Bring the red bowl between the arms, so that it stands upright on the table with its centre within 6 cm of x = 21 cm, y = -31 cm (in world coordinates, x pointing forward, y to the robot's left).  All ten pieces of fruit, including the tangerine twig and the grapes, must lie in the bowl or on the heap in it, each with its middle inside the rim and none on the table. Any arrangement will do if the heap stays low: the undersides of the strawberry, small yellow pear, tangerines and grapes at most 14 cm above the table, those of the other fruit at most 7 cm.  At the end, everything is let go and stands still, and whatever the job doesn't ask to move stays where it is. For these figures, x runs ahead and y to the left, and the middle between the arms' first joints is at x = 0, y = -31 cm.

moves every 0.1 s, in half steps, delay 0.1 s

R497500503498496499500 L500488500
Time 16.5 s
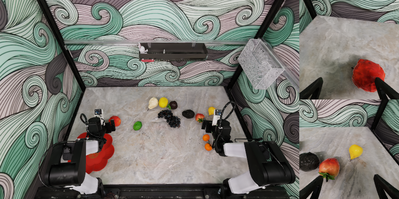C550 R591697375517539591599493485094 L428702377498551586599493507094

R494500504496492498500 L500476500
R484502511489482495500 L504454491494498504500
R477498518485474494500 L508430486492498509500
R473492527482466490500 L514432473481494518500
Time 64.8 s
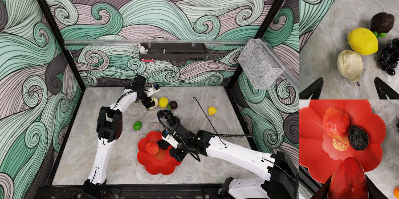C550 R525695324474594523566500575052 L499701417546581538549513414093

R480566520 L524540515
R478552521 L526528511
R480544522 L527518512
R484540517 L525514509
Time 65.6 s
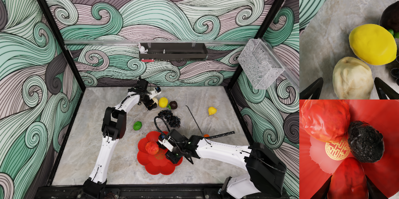C550 R522710327474594523566500575052 L502711421546580538549512414093

R495524507 L515508500
R496528505 L516510503
R498530505 L517512501
R498524504 L515510500
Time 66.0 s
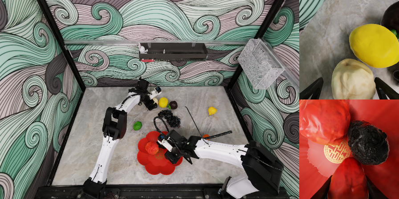C550 R521712328474594523566500575052 L503713422546580538549512414093

R498518504 L512506497
R499514502 L511502496
R501512503 L511500496
R502514501 L511500496
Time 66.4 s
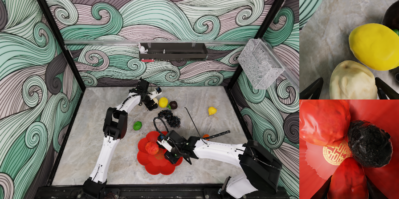C550 R521713328473593523566500575052 L503714422547580538549512414093

R502514501 L511500496
R502514501 L511500496
R502514501 L511500496
R502514501 L511500496
R502514501 L511500496
R502510501 L511500496
R500504500 L511500496
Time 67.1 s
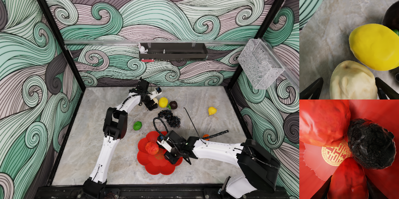C550 R521714328474594523566500575052 L503713422547580538549512414093

L509502495
L509502495
L508502497
L505502498
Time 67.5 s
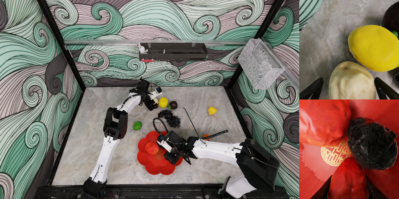C550 R521715328474594522566500575052 L504713422547580538549512414093

L503502497
L503502497
L503504497
L503504497
L503504497
L503504497
L503504497
L503504497
L503502497
L502504496
L502502496
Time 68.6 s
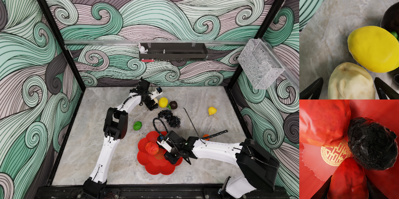C550 R521715328474594522566500575052 L504713422547580538549513414093

hold
hold
R502500501500500500514 L501502498499500502460
R500500500500500500513 L501502498499500502460
R500500500500500500512 L501502498500500500460
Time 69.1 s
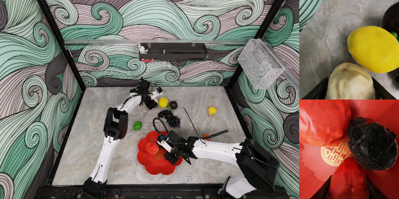C550 R521715328474594522566500575058 L504713422546580538549513414067

R502500501 L501502498500500500460
R500500500 L502502496500500500460
R499498502 L502502496500500500460
R499498502 L500502496499500502460
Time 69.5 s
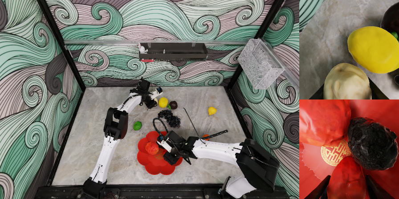C550 R521715328474594522566500575064 L504713422546580538549513414059

R502486501 L500504496
R502474501 L500502496
R501444503500506500500 L500492496
R503416503502512501500 L498482495
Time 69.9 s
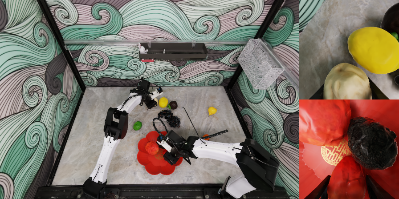C550 R521714328475594522566500575064 L505713422546580539549513414059

R504410502501516503500 L498476495
R524398510502528501500 L498442484
R547394518497540497500 L497412472497502503490
R567410532496544494500 L496398448
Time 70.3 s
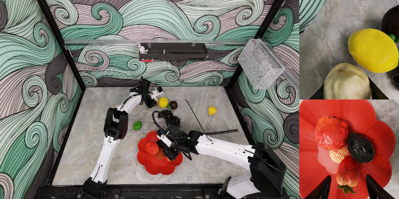C550 R520700330474593525570501571064 L504712422546581538549513414059

R578430541498544495500 L499384432499500502490
R585456540496540494500 L499380419501500503490
R567474523496528494500 L501400439
R561480529499526497500 L498424436
